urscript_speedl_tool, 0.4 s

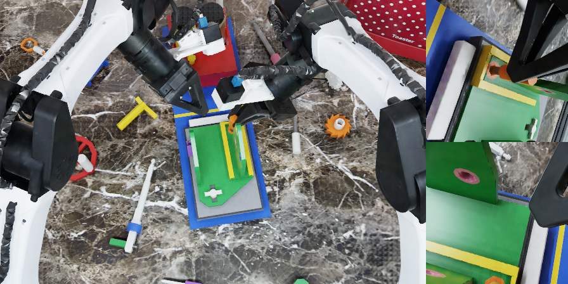R 38 775 341, -64 71 -29, -41 0 91, 14. L -33 754 355, 61 69 -39, 40 -70 -60, 33. Camera 853, -1 93 36, 100 1 0

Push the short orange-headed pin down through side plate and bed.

speedl(in_tool([-0.001, 0.000, 0.001, 0.00, 0.01, 0.00]), a=5) # right
rq_move(255) # right
speedl(in_tool([-0.001, -0.001, 0.000, 0.00, 0.00, 0.00]), a=5) # left
rq_move(163) # left
